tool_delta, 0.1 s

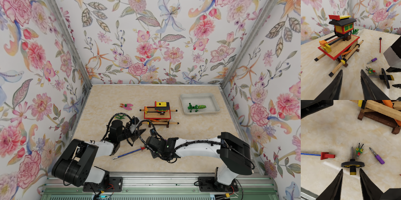R 37 826 321, -21 87 45, 91 1 41, 35. L -45 771 423, 79 31 53, 56 0 -83, 40. Camera 876, 0 77 64, 100 -1 0

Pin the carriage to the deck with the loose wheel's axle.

R493503509499497500499 L500500500500500500501
